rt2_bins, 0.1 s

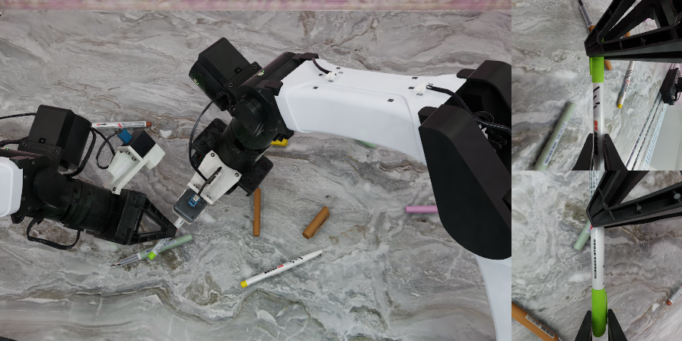R 286 78 69, -1 44 -90, 51 78 37, 13. L 215 135 69, 5 -75 -66, -42 -61 67, 9. Camera -111 0 724, 54 2 -84, 2 -100 -1

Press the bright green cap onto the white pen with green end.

0 128 128 128 128 128 128 255 128 128 128 128 128 128 255
